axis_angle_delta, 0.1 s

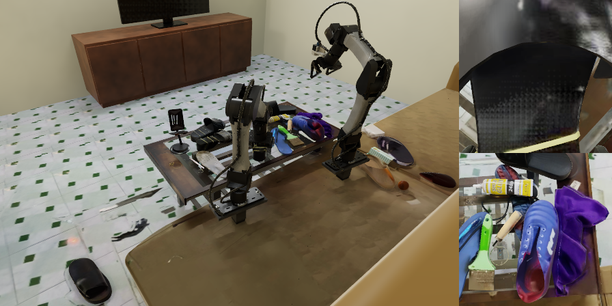R 287 -321 318, 49 2 -87, 1 -100 -1, 93. L 232 29 47, 27 -28 -92, -70 -71 1, 71. Camera -754 717 826, 73 -39 -56, -47 -88 -1

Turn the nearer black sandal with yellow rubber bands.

right position: 0.0 0.0 0.0
left position: 0.2 -1.1 1.6; rotation: -0.14 -0.20 0.97 9.8; gripper: 5.4
